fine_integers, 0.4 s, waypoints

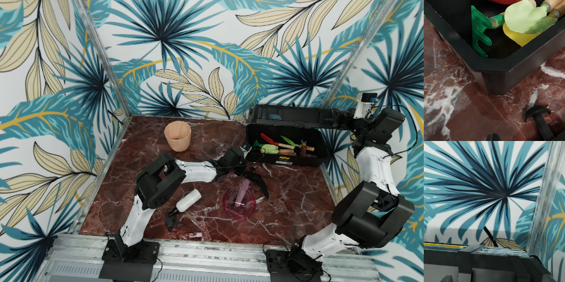R 483 -484 350, 99 5 -16, 6 -100 3, 66. L 396 -121 79, 65 -52 -55, -65 -76 -4, 0. Camera -101 20 817, 64 1 -77, 6 -100 3
48295,-48383,34969,-23743,-966,-20256,6550,39606,-12106,7883,23708,-9057,12921,0

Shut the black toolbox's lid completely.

48471,-48620,32265,-24452,-324,-19166,6592,39622,-12729,11422,23016,-8683,13602,0
